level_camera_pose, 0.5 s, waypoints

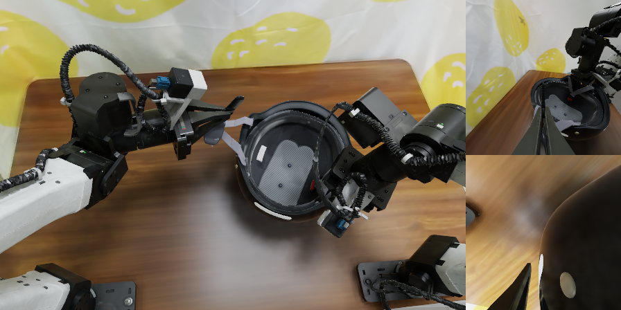R 217 572 204, -20 98 4, -80 -18 58, 39. L -1 458 296, 94 12 33, 33 -1 -94, 5. Camera 674, 3 90 43, 100 -4 0
R554643301480598504420482558039 L500615324594512533533499406005

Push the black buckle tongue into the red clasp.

R556633300481598504420482558059 L500615324594512533533499406000
